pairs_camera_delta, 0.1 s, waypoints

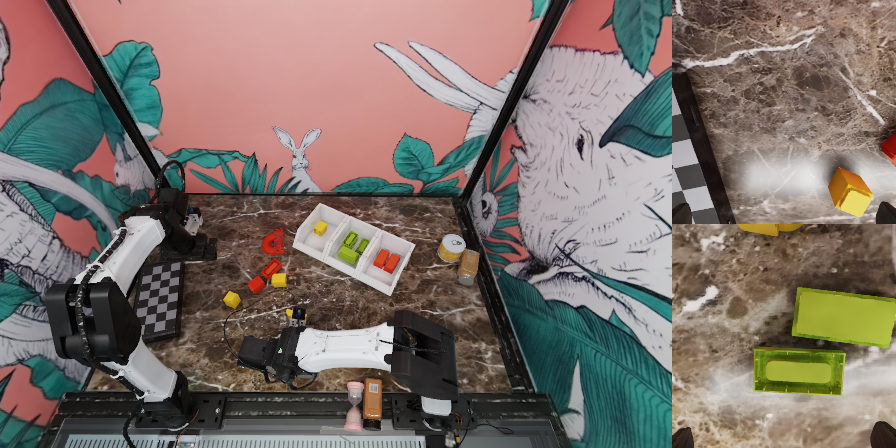R -108 339 777, -9 35 93, 99 15 4, 87. L -391 93 868, -2 44 90, 100 -1 3, 91. Camera 887, 1 -63 -77

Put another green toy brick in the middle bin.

R: position x=+4 y=+0 z=+0 rotation rx=+0.4 ry=+1.6 rz=-0.1 grip=+1 | L: position x=+0 y=-1 z=+0 rotation rx=+0.4 ry=-0.3 rz=+0.4
